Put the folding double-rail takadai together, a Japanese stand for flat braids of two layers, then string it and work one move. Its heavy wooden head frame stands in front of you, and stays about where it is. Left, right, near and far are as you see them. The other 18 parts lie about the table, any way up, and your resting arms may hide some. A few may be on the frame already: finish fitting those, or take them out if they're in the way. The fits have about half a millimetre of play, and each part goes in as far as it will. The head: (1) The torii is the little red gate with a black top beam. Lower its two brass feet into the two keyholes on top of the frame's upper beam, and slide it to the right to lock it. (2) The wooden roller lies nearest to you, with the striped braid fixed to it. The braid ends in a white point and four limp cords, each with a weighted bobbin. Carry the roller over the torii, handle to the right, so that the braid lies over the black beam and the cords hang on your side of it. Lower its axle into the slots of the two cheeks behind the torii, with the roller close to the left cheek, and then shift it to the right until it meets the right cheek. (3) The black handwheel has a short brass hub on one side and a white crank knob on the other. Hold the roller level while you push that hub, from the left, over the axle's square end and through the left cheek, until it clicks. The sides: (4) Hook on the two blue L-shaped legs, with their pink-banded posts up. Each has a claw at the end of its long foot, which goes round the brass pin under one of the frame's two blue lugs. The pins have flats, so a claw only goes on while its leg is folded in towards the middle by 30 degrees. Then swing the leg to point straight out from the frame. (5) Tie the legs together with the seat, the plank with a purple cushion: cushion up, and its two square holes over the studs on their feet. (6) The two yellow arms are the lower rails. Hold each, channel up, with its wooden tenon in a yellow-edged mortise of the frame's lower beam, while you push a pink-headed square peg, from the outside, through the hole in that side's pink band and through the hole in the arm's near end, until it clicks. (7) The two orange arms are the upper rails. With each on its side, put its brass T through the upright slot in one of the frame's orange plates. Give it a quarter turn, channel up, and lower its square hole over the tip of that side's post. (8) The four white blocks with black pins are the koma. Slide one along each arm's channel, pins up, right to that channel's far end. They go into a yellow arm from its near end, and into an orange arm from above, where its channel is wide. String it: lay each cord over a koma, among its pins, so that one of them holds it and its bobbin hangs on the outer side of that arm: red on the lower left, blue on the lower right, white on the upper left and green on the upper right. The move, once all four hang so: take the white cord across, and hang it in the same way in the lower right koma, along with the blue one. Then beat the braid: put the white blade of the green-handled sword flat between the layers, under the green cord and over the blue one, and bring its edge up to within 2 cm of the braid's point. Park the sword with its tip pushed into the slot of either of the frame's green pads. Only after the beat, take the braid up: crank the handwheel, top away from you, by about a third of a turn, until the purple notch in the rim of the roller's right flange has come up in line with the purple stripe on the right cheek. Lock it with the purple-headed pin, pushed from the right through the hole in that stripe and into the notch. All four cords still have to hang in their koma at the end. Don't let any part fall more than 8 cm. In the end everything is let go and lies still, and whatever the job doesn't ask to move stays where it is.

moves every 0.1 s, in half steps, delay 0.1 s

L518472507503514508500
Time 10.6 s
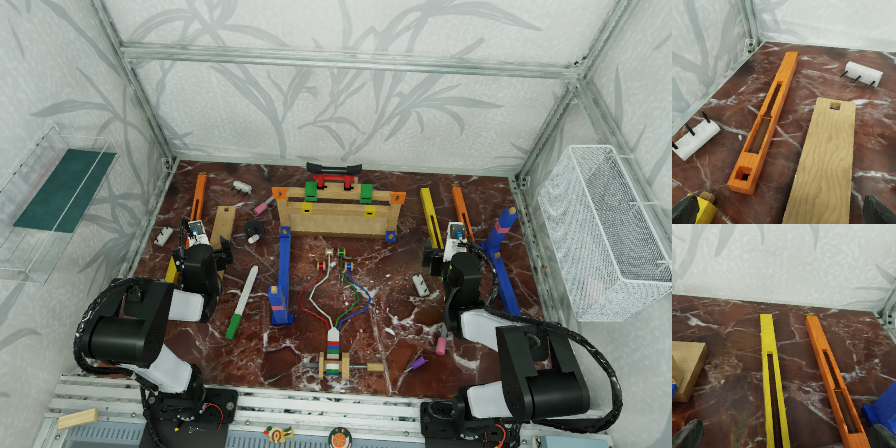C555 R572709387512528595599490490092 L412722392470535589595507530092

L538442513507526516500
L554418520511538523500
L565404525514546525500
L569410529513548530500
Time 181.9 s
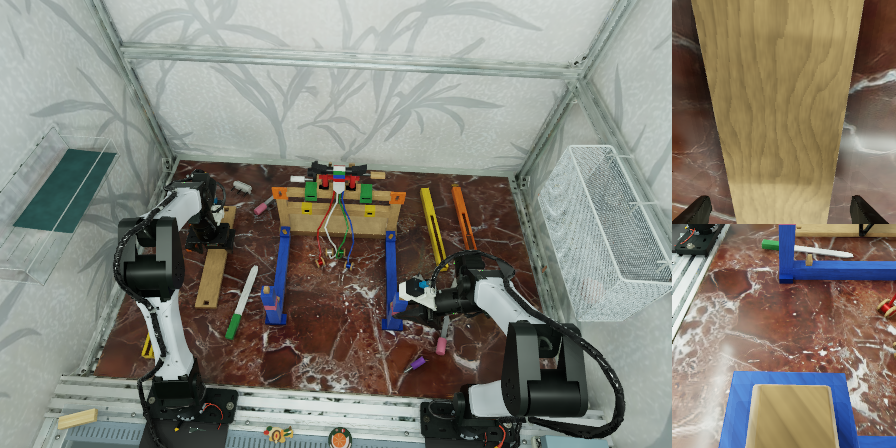C555 R534716341413549506506499600026 L417740393500600501600500499078

R501504499 L501514496
R501504499 L501512493
R500504497 L501512493
L501512493
L501512493
L501512493
L501512493
L501512493
L501512493
R501504499 L501510493
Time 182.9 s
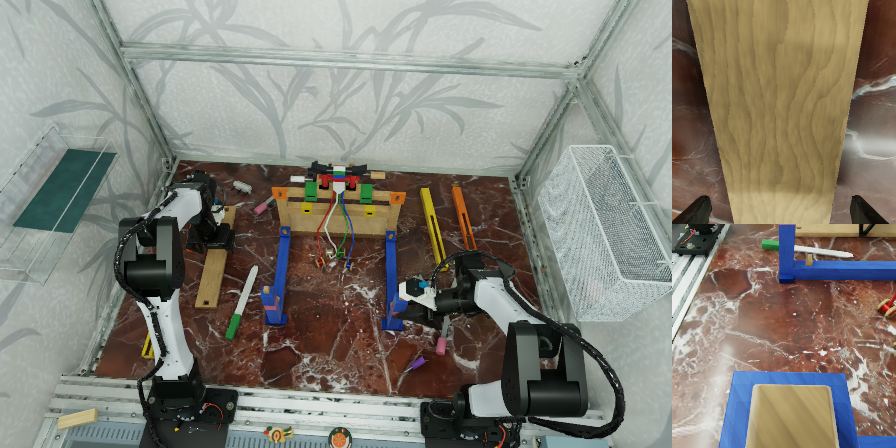C555 R534716341413549506506499600026 L417740393500600501600500499078

L501508493
L501504496
R500504497
hold
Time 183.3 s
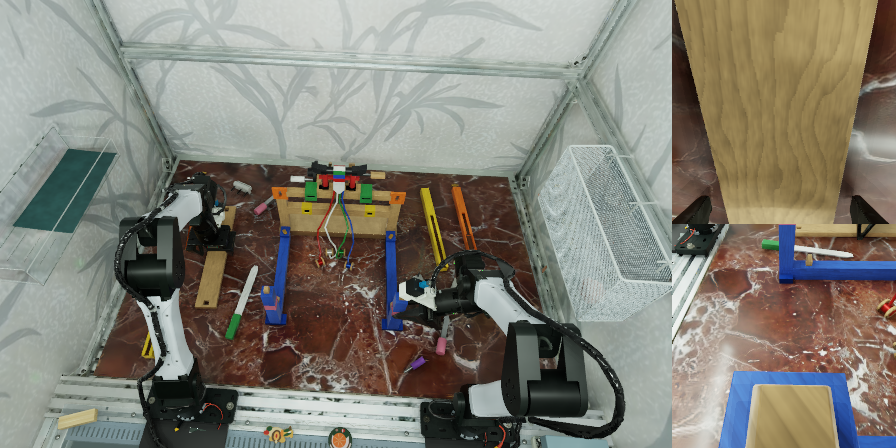C555 R534716341413549506506499600026 L418741393500600500600500499078

R500504497
hold
R494502492493500501490 L500500500500500500460
R490500484489498506490 L500498500501500501460
R490500484489498506540 L500468500501500499460
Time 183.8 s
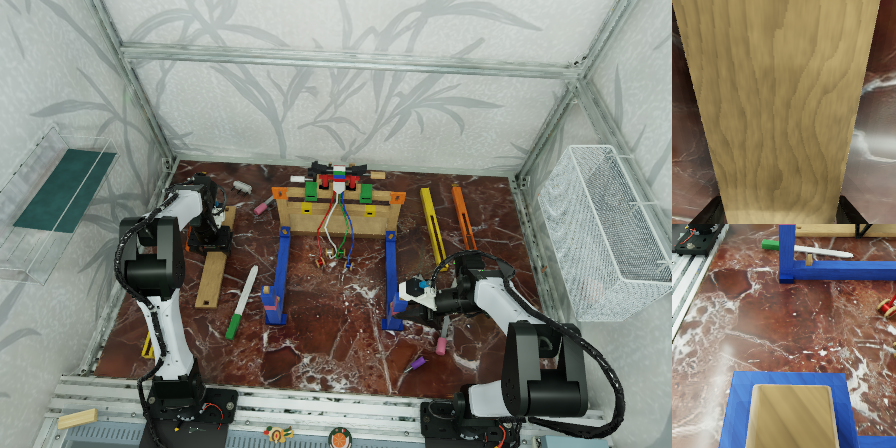C555 R534716341413549506506499600026 L418741392500600500600500499055

R490500484489498506540 L501438499501500499460
R489500483486500506532 L501432499501500499460
R504472476483500509500 L517396497507500487460
R525446477484500507500 L531366491514498474490
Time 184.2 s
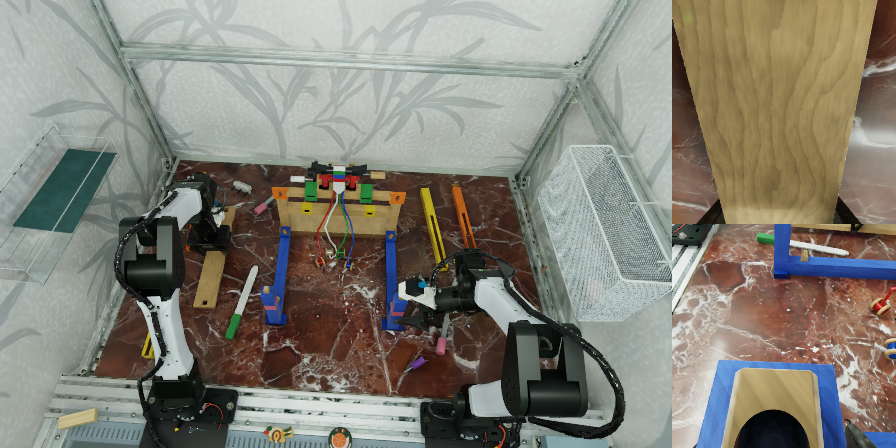C555 R534716343414550508506494600065 L418739392501600497600499499055

R542424477486500506500 L551336480518498459490
R525442466483496509500 L541362484517498466490
R520442455480494509500 L549364476515498459490
R525434477468500510509 L559370463513498453490
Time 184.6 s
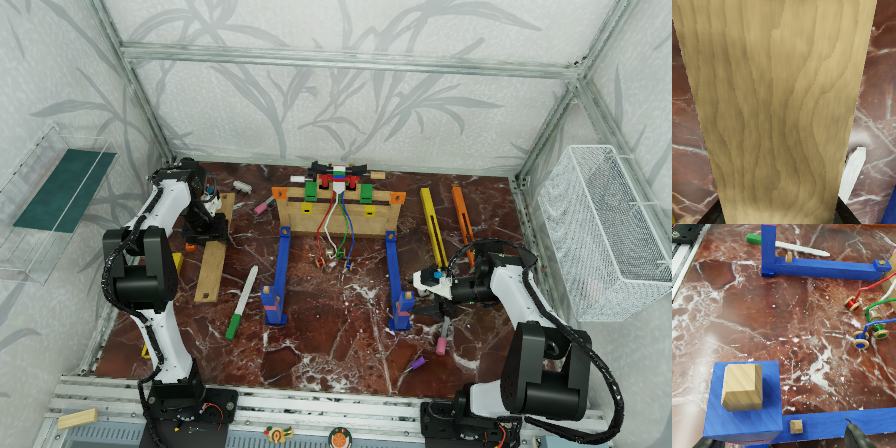C555 R542707346416553511507489599065 L423721389516599504599484501055

R540418505458510509509 L571356452512498445490
R518430513448514516505 L572350453517498446490
R493442513446514523500 L571358457518498450490
R473444518451516530500 L569374459515498453490
